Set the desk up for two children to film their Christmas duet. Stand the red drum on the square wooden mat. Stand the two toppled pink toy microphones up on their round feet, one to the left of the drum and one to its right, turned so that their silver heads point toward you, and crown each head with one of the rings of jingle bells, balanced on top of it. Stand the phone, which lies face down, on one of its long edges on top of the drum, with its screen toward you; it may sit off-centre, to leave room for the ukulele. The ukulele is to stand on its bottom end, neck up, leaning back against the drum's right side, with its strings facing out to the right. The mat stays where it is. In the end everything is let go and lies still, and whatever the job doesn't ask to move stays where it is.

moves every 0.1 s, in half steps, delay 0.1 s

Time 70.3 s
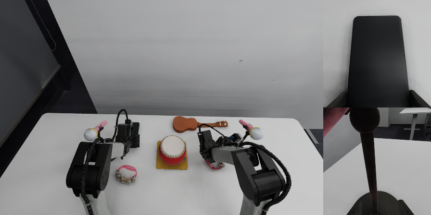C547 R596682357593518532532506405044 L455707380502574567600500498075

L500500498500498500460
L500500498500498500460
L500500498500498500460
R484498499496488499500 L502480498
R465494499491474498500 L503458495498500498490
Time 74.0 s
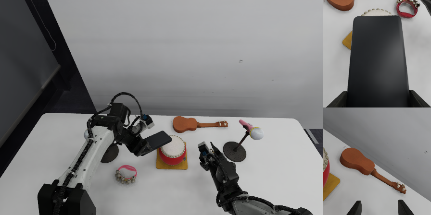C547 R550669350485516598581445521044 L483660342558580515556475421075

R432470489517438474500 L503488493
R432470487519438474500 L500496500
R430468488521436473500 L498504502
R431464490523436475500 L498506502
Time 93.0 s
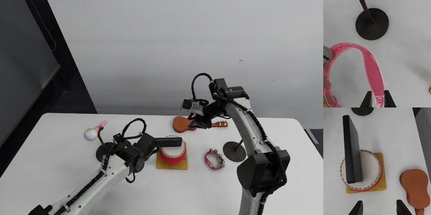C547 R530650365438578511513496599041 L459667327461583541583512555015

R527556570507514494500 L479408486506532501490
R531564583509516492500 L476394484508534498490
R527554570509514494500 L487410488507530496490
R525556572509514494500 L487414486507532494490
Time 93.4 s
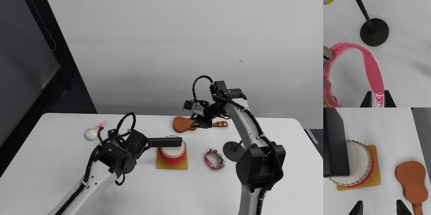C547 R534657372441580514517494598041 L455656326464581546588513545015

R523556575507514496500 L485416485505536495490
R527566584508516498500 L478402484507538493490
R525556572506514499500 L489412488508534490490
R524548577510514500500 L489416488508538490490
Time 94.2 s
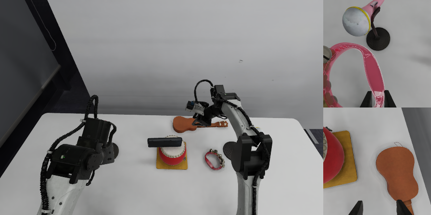C547 R541675388445581520525493597041 L443637322477583551596511525015

R523540581510512500500 L500418492512550489490
R522542585511512502500 L493412497514550489490
R522546577509512502500 L495426517514560489490
R521544565506512501500 L501448535512570489490
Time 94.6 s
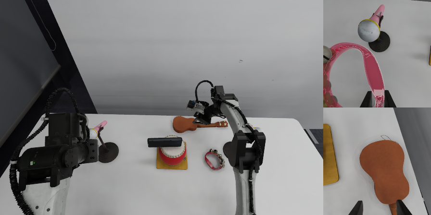C547 R544682397446581523528492596041 L436628320486583554599508514015

R512526551506510501500 L507478556510574490490
R506510538506508501500 L513498575512576489490
R504500528506508501500 L521496565516566491490
R502500522506506501500 L520490559521552494490
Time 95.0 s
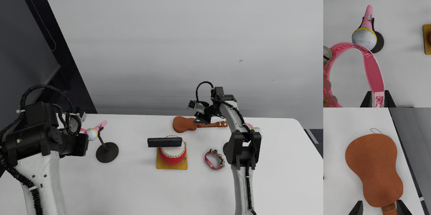C547 R546687401446581524530491595041 L431631327505588548599500490015

R502502520504506501500 L519484555526542497490
R502502520504506501500 L518486558526534497490
R502502518504506501500 L512490559524528497490
R501502516 L509488555524524497490
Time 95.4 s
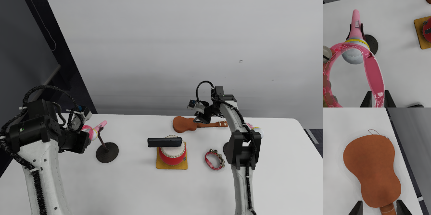C547 R546687402446580526531491595041 L432634332515588546597497474015

R502502512 L508486551524518497490
R501504506 L512482547526516497490
L513480544526514497490
L513480544524512497490
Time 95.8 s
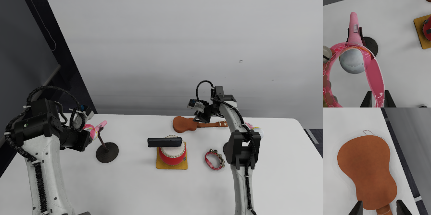C547 R546687404446580528533489594041 L431637335517588545595497470015

L513480544524512497490
L515482544524512497490
L514478540522510498490
L515474536522510498490
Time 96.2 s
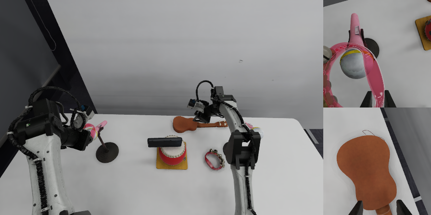C547 R546687404446580528533489594041 L430639337517587545595497469015

L517470533524510497490
L517468531524510497490
L519468531522510498490
L518468529522510498490
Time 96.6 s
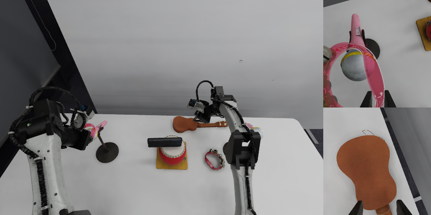C547 R546687404447580528533489594041 L430640337517587546595497469015

L517470525520510496490
L512472518516508497490
L508478511512504500490
L505482505508502500490
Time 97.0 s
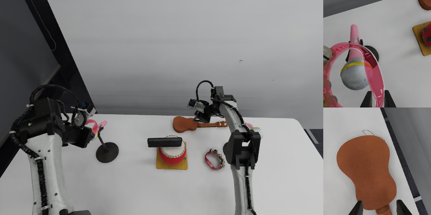C547 R546687404447580528533489594041 L432638340521584550594497466015

L500486502507502503490
L500488498
L499490496
L499492496
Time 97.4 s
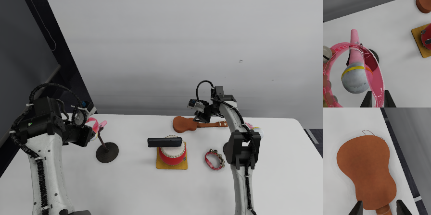C547 R546687404447580528533489594041 L432637341521582552594498465015

L499494496
hold
hold
L498504498
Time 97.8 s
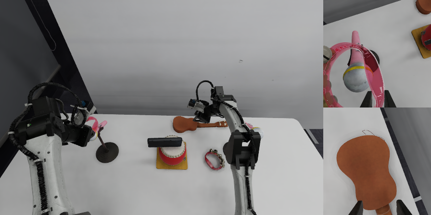C547 R546687404447580528533489594041 L432636341521582554593499465015

L498504498
L498504498
L498504498
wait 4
R500500498500500500540
R500500498500500500540
R500500498500500500535
R500494500502500500514
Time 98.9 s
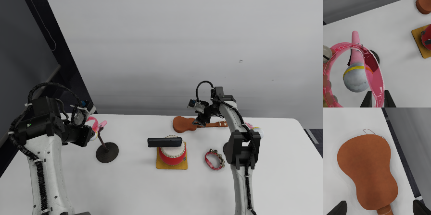C547 R546688404447580527533490594083 L432636341521582554593499464015

R500494502502500500508
R500492502
R501490504
R501490504
R501506504500500500500 L500516500495496497490
R501520504498502498500 L500530500491494496490
R501544506496502499500 L502540500491494496490
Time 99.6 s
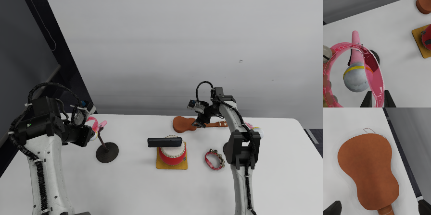C547 R546688404447580527533491594093 L432636341521582553594499465015

R499562506494504499500 L500538502493494495490
R499570506492504500500 L499526506
R499578504491504498500 L500516508
R497576507492504500500 L500514508
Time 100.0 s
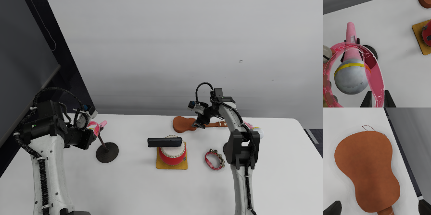C547 R546691404447580527533490594093 L432642340522584549594496466015

R496580503490504500500 L501512506
R495578503490504500500 L501510506
R494572501490504500500 L501506506
R494568501490504500500 L501504504
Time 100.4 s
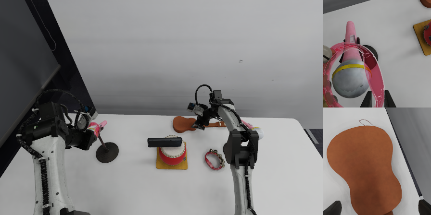C547 R546695405447580528533490594093 L432644341522584549594496466015

R492566500490504500500 L501504504
R491568498490504500500 L501504504
R491570496490504500500 L501502504
R493566495490502500500 L501502504
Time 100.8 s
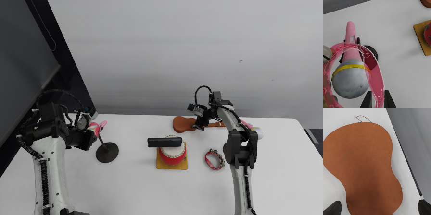C547 R546698406448580528534490593093 L432644341521584550594496466015

R493556497490502500500 L501502504
R494552499492502500500
R491548498492502500500
R492544500492502500500
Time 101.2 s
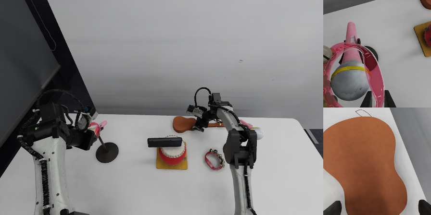C547 R547700405448581527534490593093 L432644341521584550594496467015

R493544497492502500500
R495540497492502500500
R494520499
R495502503
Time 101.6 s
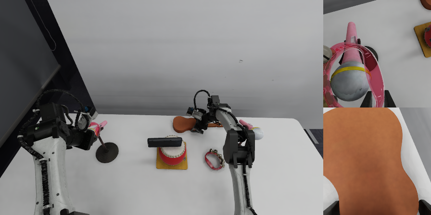C547 R547706405448582525535494593093 L432644341521584550594496467015

R495494503
R495492505
R497494505
R501494504
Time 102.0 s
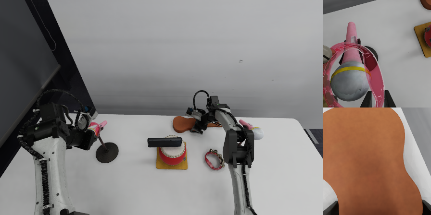C547 R546706405448582525535494593093 L432644341521584550594496467015

hold
hold
hold
R502502498500500500460 L502500500500500500514
R502502498500500500460 L500500500500500500510
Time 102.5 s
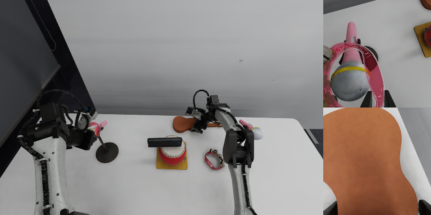C547 R546705405448582525535493593086 L432644341521584551594496467016

R502502498500500500460 L500500498500500500508
R502502498498500502460
R502502498498500500460
L502502498
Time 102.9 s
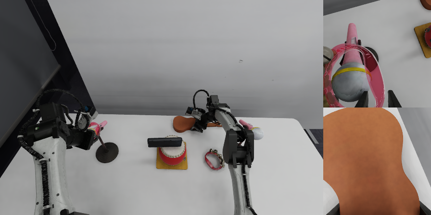C547 R546705405448582525535493593080 L432644342521583551594496467025

L502502498
R499480496 L498488488
R497458495498502500490 L493472477
R490430490500506500490 L492458469
R485406485500510500490 L490444463
R483396485502512500490 L493452465
R470374475504516497490 L510464461502508498500
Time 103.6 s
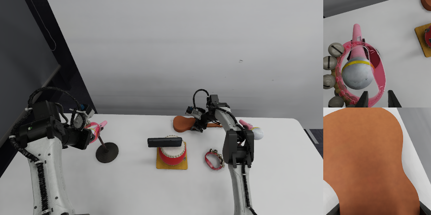C547 R546704405450583524538496592080 L430638339519583553595499468025

R461360467505522497490 L526474456504514499500
R457362462505526495490 L536474454508516498500
R456364464507532494490 L550486457516520501500
R459370470507536494490 L559506461518524500500
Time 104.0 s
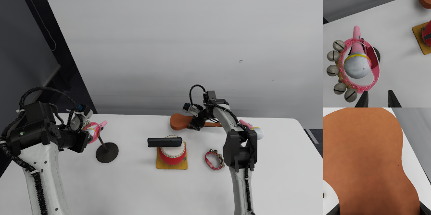C547 R540692399454585526545497589080 L432633334518581556593503465025

R463378471509538494490 L564518473521526502500
R467378470509542496490 L565510489528530507500
R468378464510544498490 L567506497534530507500
R475384466510542500490 L559502500534528507500
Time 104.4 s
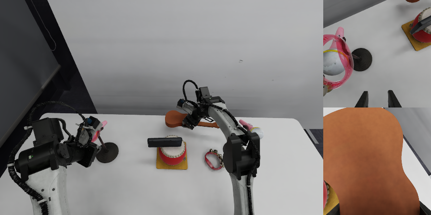C547 R532681394462587531558496581080 L442637327523577560589508456025

R476384464513544502490 L560498502537528509500
R479386457511548502490 L562496504538530508500
R486400462511542502490 L553496508534526507500
R483396458511546504490 L553494508536526507500
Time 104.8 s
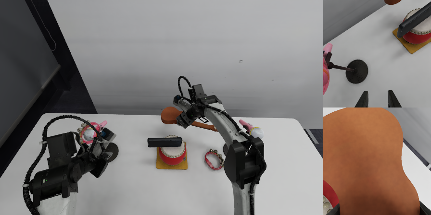C547 R526670388469587538572495569080 L452640324529569567581519445025

R486396452511550504490 L557494509540526508500
R496412460511542504490 L545494509532520506500
R493410455511546506490 L543488510534520507500
R494410450513550505490 L542484516538520508500
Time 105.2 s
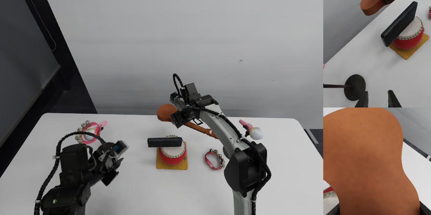C547 R521662383475587543583496556080 L461642321537559572571532437025

R492408442515558505490 L552496516541524510500
R487406435518560507490 L554492514545526509500
R489410435520562506490 L549480519549526510500
R498418439520564506490 L545476521553526510500
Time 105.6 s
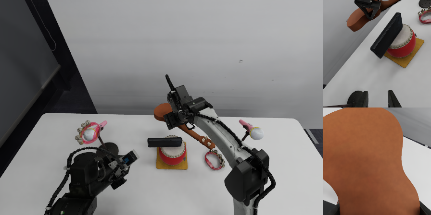C547 R515655375484586549593496537080 L471645320547549573559544432025

R507428445520564506490 L548474523553528512500
R512432451521560504490 L549474521555528511500
R522432469521546504490 L551470520558530513500
R530432486521532504490 L553468518560530512500
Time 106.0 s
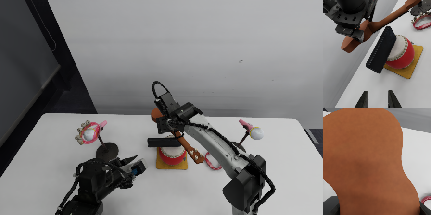C547 R510653366496585553599495515080 L479647321558537573545560434025

R534430497521522504490 L553466520559530510500
R533430501521516504490 L555466517559532510500
R531430500521514502490 L555466519559532510500
R529430500519510502490 L561470518557534511500
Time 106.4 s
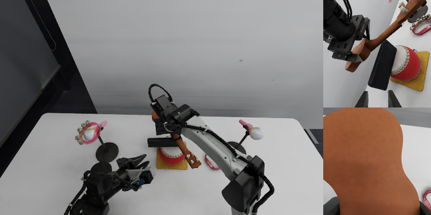C547 R510653364500584554600495507080 L486648323567525570532576443025

R526436499517508503490 L563474518557536511500
R516452501513506502490 L562474516557538511500
R511474504508504500490 L560472514559538508500
R503496505 L560470512561538508500
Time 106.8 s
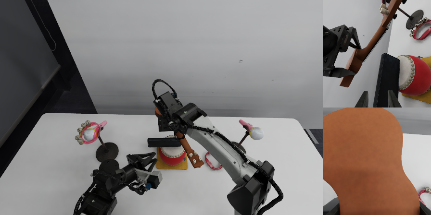C547 R513644364501580560600496503080 L495649326577517562517587455025

R498510502 L559470510563538508500
R498512502 L557470511561538508500
R498510502 L542468506550530506500
R496510503 L537468503548526505500
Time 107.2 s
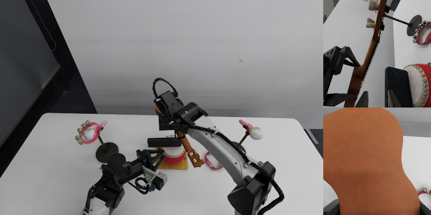C547 R514643364502579561600496502080 L502651329585511551505595471025

R498510500 L535464501546524503500
R498510500 L534470505541524502500
R498510500 L530474506535520503500
R498510500 L526466507533518501500
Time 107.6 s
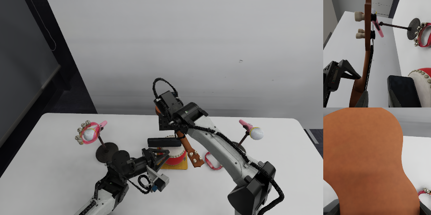C547 R514643364502579561600496502080 L507652329590508543499599484025

R498510500 L526462509533516499500
R498510500 L527464511531516500500
R498510500 L527472511529516500500
R498510500 L522472510527514501500
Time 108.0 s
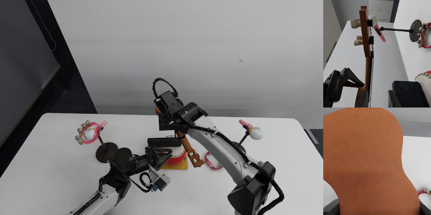C547 R514643364502579561600496502080 L509651330593505537497600493025

R496508503 L518472507520510500500
R496504503 L513472505516508499500
R496502503 L511474506514506497500
R496502503 L509476506512504498500
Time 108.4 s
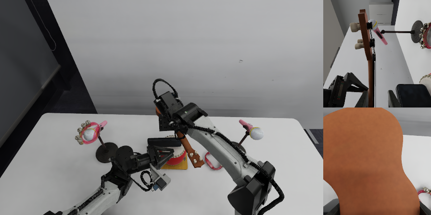C547 R514644364502579561600495502080 L511650330594504534496600499025

R496502503 L510478508510504498500
R496502503 L507482507508502498500
R496502503 L505490505
R496502503
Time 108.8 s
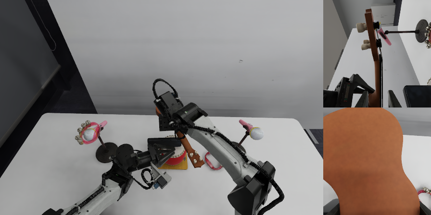C547 R514644364503579561600495502080 L512648331594502533497600503025

R496500503
R496498501
R496498501
R496496501
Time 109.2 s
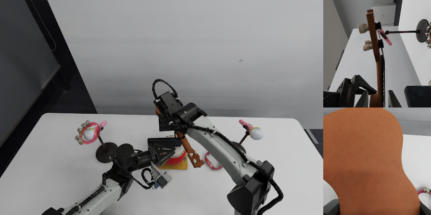C547 R514645364503580560600495502080 L512647331595502532497600504025

R496496501
R496496501
R496496501
R498496500
R498496500
R498496500
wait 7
L512504508500500498520
L521506514499500496520
L539506523498498492511
L542496528500496490500
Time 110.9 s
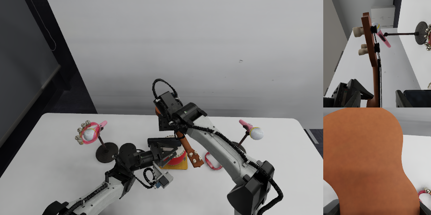C547 R514645364502580561600496502080 L515650332595502530497600503044

L536488527502492489500
L528480527502492489500
L523480524502492491500
L521484522501492494500
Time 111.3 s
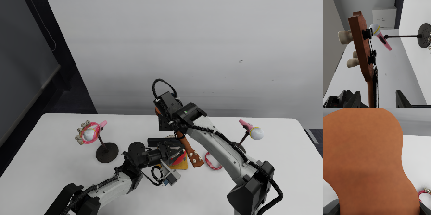C547 R514644364502580561600496502080 L522650334596500529499600503044

L516490519499492494500
L509494514497492496500
L507494515497492496500
L509494514497494496500
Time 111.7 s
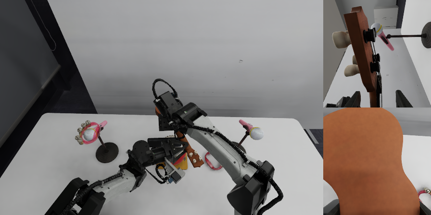C547 R514644364502580561600496502080 L525649336595499530500600504044

L513496516497494496500
L513498516495494497500
L507498513497494496500
L500494510497494496500
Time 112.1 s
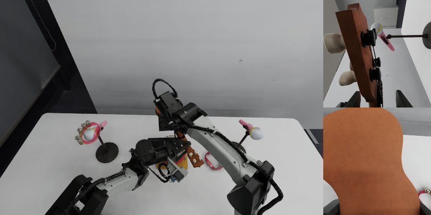C547 R514644364502580561600496502080 L528649337595499530500600504044

L498496509497494496500
L498496509497496496500
L497496507497496496500
L497496507497496496500
